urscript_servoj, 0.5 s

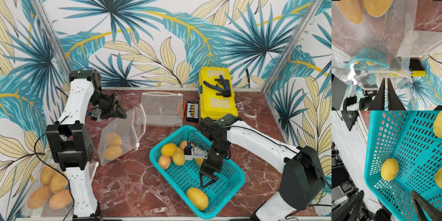R joints 33 94 73 -82 -28 -32, 152 -106 140, -44 27 -85, 77 -37 -52, 93. L joints 4 118 118 -92 39 -86, 390 222 208, 0 -63 -78, 100 0 0, 4. Camera -118 68 875, 63 -3 -78, -1 -100 3
servoj([0.5803, 1.6397, 1.2773, -1.4397, -0.4842, -0.5603]) # right
rq_move(2) # right
servoj([0.0699, 2.0559, 2.0604, -1.6062, 0.6796, -1.4953]) # left
rq_move(245) # left

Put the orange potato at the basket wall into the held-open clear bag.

servoj([0.5748, 1.6403, 1.2693, -1.4924, -0.4893, -0.5637]) # right
rq_move(0) # right
servoj([0.0699, 2.0559, 2.0604, -1.6050, 0.6797, -1.4886]) # left
rq_move(255) # left
